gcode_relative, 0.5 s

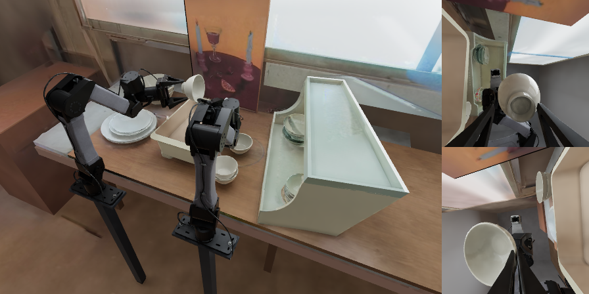R 386 -29 250, 39 92 10, -13 16 -98, 5. L 385 47 283, 45 -89 11, 4 14 99, 70. Camera -409 -481 850, 67 31 -68, 41 -91 -1

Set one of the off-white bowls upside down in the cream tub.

T1 G91 G1 X0.0 Y0.0 Z0.0 A0.0 B0.0 C0.0 S0.0
T2 G91 G1 X-0.2 Y-0.6 Z0.5 A0.0 B-0.3 C-0.1 S70.3
